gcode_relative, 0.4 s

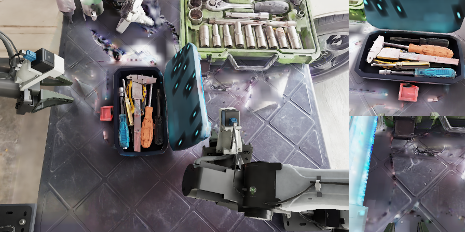R 182 -140 88, 81 2 -58, 5 -100 2, 22. L 257 193 160, 11 -81 -58, -99 -14 1, 39. Camera -2 0 704, 35 -6 -94, -2 -100 5

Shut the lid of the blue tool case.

T1 G91 G1 X-0.8 Y28.5 Z30.0 A0.0 B0.0 C0.0 S0.0
T2 G91 G1 X0.7 Y-1.9 Z-13.2 A-1.5 B13.3 C8.3 S91.8
